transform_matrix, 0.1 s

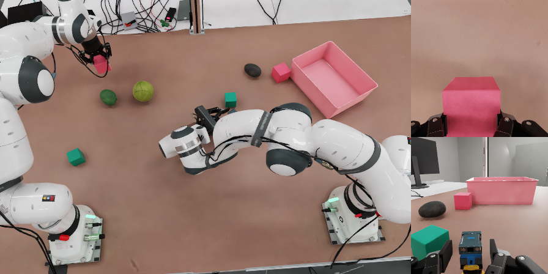R 414 -115 60, 51 -84 -18, -86 -51 0, 55. L 715 470 103, 1 0 -100, 32 -95 1, 57. Camera -216 18 1115, 45 -1 -89, -7 -100 -2
right matrix: 0.092 -0.858 0.506 0.414 -0.153 -0.514 -0.844 -0.115 0.984 0.000 -0.179 0.060; gripper: 0.055
left matrix: 0.949 0.316 0.009 0.715 0.316 -0.949 -0.003 0.470 0.007 0.005 -1.000 0.103; gripper: 0.057

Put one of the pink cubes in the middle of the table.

right matrix: 0.101 -0.858 0.504 0.411 -0.162 -0.514 -0.842 -0.112 0.982 0.003 -0.191 0.068; gripper: 0.054
left matrix: 0.964 0.266 -0.007 0.645 0.266 -0.964 0.007 0.398 -0.005 -0.008 -1.000 0.143; gripper: 0.017
